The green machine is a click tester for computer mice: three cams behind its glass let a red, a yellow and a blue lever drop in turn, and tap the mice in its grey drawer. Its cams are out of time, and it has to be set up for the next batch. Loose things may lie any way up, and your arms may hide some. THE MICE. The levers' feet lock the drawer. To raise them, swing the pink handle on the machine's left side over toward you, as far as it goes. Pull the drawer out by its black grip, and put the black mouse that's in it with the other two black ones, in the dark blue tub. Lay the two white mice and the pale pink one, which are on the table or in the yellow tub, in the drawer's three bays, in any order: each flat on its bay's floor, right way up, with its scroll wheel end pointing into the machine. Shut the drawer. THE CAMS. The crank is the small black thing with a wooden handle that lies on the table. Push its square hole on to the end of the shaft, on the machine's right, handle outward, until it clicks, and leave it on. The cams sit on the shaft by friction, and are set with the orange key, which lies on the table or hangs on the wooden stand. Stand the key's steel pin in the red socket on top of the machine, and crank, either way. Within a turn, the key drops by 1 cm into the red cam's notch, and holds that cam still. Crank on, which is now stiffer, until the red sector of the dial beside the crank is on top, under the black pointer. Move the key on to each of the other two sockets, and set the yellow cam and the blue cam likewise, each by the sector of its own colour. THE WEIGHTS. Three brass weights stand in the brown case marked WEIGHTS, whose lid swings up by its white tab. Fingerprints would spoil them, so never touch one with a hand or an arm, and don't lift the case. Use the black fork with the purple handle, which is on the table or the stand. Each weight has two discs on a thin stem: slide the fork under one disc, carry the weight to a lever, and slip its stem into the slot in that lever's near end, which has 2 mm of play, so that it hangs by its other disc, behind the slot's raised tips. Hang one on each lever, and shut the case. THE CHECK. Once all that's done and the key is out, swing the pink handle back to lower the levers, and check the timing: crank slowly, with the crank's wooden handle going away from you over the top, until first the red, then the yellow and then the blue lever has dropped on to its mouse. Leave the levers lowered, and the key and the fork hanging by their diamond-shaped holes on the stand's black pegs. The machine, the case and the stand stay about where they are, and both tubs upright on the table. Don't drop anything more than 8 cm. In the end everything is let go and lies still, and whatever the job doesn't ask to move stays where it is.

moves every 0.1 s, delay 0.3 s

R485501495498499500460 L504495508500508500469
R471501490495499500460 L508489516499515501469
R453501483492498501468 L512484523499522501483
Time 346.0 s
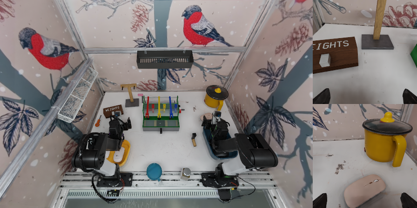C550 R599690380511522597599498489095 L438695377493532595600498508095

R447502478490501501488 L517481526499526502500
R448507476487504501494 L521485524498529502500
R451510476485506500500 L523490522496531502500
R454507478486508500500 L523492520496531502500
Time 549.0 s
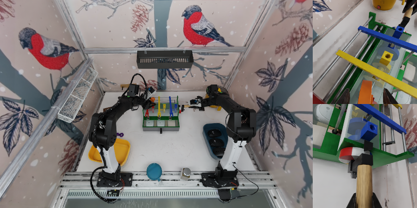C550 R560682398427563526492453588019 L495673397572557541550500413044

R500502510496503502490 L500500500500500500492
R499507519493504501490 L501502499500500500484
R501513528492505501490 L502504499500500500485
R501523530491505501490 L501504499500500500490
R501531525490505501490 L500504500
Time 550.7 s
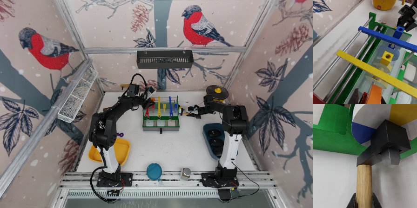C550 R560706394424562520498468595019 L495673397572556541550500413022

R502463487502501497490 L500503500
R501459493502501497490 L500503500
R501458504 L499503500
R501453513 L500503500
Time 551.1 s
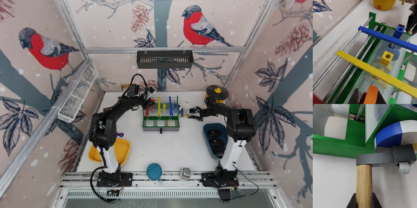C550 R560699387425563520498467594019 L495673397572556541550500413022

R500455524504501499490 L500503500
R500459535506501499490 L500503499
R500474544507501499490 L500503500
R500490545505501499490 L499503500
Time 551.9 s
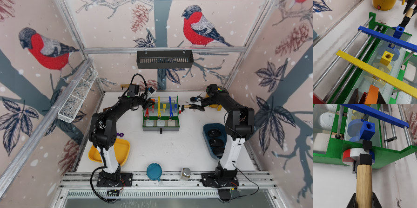C550 R560683400425563520498467594019 L495673397572556541550500413022

R500529516 L499503500
R500522509 L499503500
R500507502 L500503499
R501498498 L500503499
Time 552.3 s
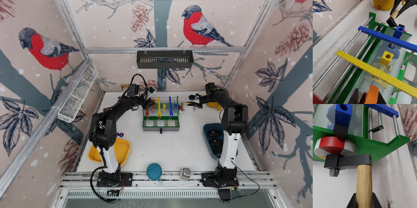C550 R560689409425562523498464593019 L495673397572556541550500413022

R501498498 L500503499
R501499499 L499503500
R500499499 L499503500
L500502500
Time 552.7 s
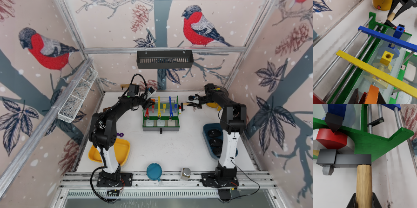C550 R560690409425563522498464593019 L495673397572556541550500413022

hold
L500502500
L499502500
L499502500
L500502500
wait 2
L499502500
L499502500
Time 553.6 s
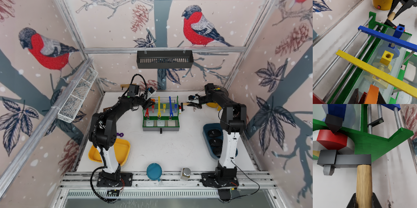C550 R560690409426563522498465594018 L495673397572556541550500413022

L499502500500500500493
L500502500500500500493
L500501500500500500489
L500501500500500501493
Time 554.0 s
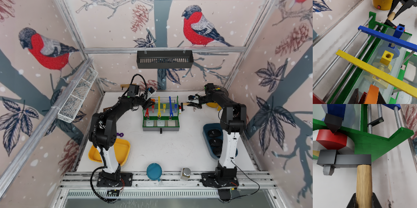C550 R560690409426563522498465594018 L495673397572556541550500413019

L500502500500500501489
L499501500500500500493
L499501500500500501493
L499501500500500501493
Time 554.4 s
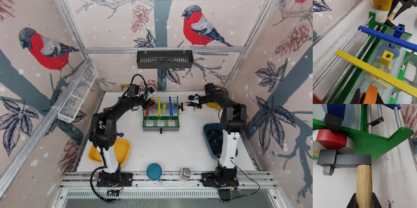C550 R560690409426563522498465594018 L495673397572556541550500413018

L500501500
L499495500
L499488500
L499477500
L499466500
L500455499
L500450499
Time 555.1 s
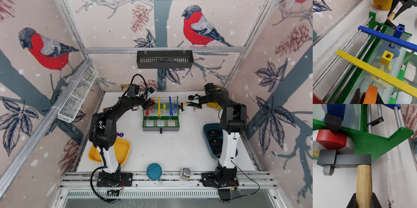C550 R560690409426564522498465594018 L495672397571557541550500413018

L515455498
L531462497
L552480494
L564496495496499501490
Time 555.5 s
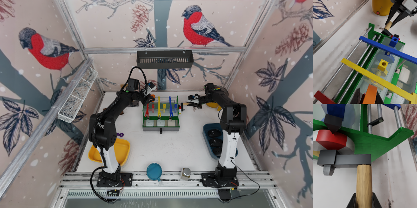C550 R560690409426564522498465594018 L496659398572556542550501413017

L568509500495497502490
L567515506495496502490
L561513508496495502490
L556508509498494501490
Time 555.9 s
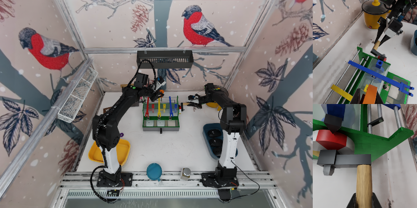C550 R560690409426564522498465594018 L517651394574555539545502411017

L536515509499494501490
L518526509499494502490
L504525510499495502490
L499520512500496501490
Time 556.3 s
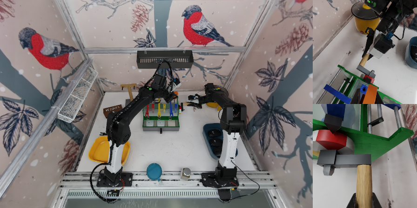C550 R560690409426564522498465594018 L537654394574556538545500411017

L500511511501497501490
L500508510
L500508509
L500508509
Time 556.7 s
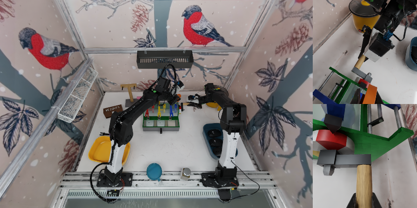C550 R560690409426564522498465594018 L538658394573557538547500412017

L500508508
L500508508
L500508508
L500508508
L500508508
L500508507
L500506506
L500502504
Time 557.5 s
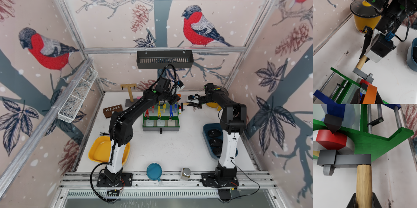C550 R560690409426564523498465594018 L538658395572557539548500412017

L499498503
L499497503
L499498503
L499498502
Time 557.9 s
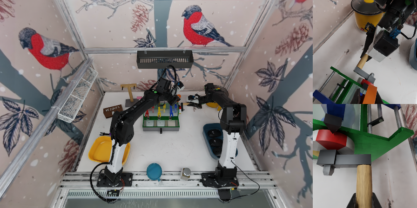C550 R560690409426564523498465594018 L538661396571558540549500413017

L499498502
L499498502
L499498502
L499498502
L499498502
L500498502
L500498502
L500498502
L500498502
L500498501
L500498501
L500497501
L500497501
L500497501
L500497501
L500497501
L500498501
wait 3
L500502503
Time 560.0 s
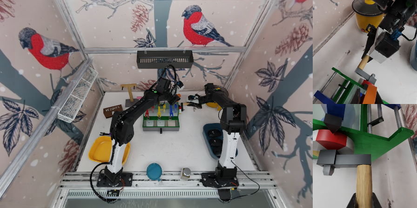C550 R560690409426564523498465594018 L538660396571558540549501413017

L499504505
L499505506
L499504504
hold
L502497500
L502496499
L502497499
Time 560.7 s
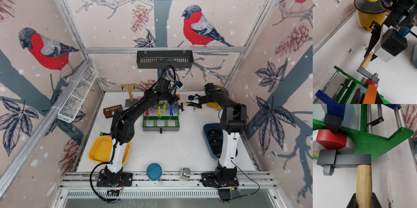C550 R560690409426564523498465594018 L538662398570559540550500413017

L502499498
L502499498
L502499498
L502499498
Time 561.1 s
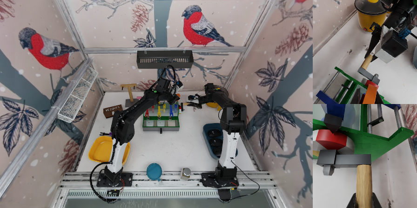C550 R560690409426564523498465594018 L538661398571557540549500413017

L502499498
L502500498
L502499498
L502499498
L502500498
L502500498
L502500498
L502500498
L502500498
L502500498
L501500498
L502500498
L501500498
L501500498
L501500498
L501500498
L501500498
L501500498
L501500498
L501500498
L501500498
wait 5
L500504500
L500507500
L499511500
L499514500
L499514500
L499516499
L498519500
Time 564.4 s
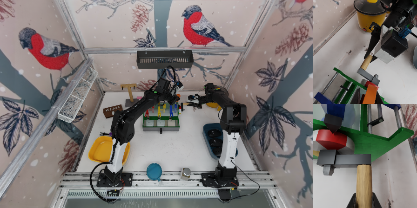C550 R560690409426564523498465594018 L538663398572557540549500413017

L498519501
L498522502498499502490
L498525502498498503490
L498528502498498503490
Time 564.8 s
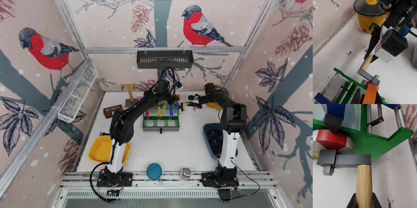C550 R560690409426564523498465594018 L538663398573555540548500412017

L498531502497498504490
L498530502497498504490
L497530502496498505490
L496531502496497505490
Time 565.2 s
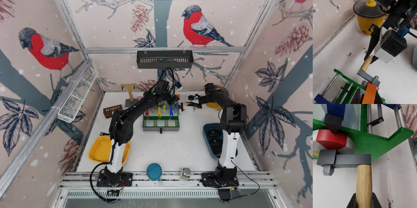C550 R560690409426564523498465594018 L538663398575553541548501412017

L496531501495497506490
L496531501495497506490
L495530500495497506490
L495530501495497506490
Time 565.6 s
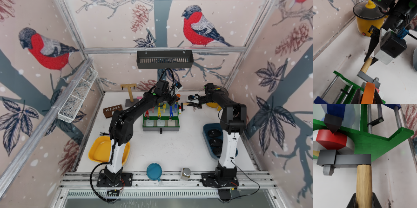C550 R560690409426564523498465594018 L539663399575551541547501412016

L495530500494497506490
L495530500494497506490
L495531500494497506490
L495530500494497506490
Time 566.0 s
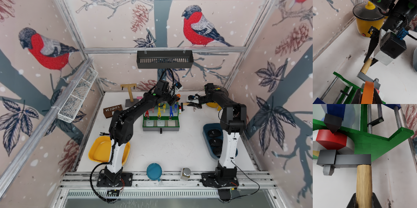C550 R560690409426564523498465594018 L539663399576551541547502412016

L494530501494497507490
L494530501494497507490
L500500500500500500490
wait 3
L499502500
L497503500
L496504500
L496504499
L497506498
L497508497499500501491
L497510497499500501495
L497512498499500501495
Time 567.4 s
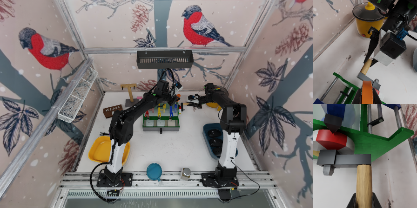C550 R560690409426564523498465594018 L539663399576550541547502412014

L498512498499500502495
L498512498
L498512498498499502490
L497512499498499502490
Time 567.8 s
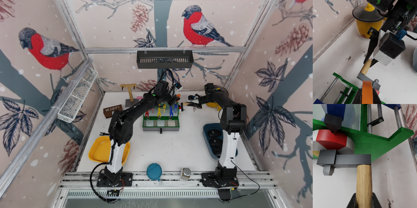C550 R560690409426564523498465594018 L539663398577549541546502411014

L497512499498499502490
L497512499498499503490
L497512499498499503490
L497512499498499503490
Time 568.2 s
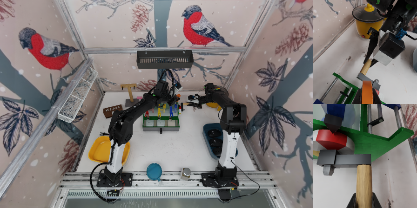C550 R560690409426564523498465594018 L539662398577549541546502411014

L497512499498499503490
L497512499498499502490
L497512499498499502490
L497512499498499502490
L497512499498499503490
L497512499498499503490
L496505499
L494494500501500502490
L493487499
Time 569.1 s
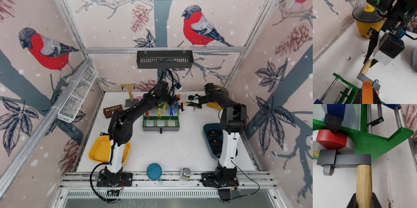C550 R560690409426564523498465594018 L539662398577548541546502411014

L495488499
L495486499
L496487500
L496487501
L496487501
